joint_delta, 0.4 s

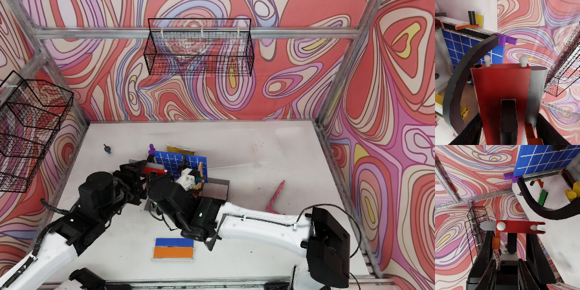R joints 70 93 73 -3 27 111, 247 125 271, 72 60 -34, -37 -8 -93, 21. L joints -28 50 36 -5 -3 -103, 296 156 244, 86 -39 -33, 39 7 92, 56. Camera -120 -59 872, 64 -1 -77, -1 -100 0

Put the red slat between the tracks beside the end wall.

R500500500500500500501 L502500501508505499459
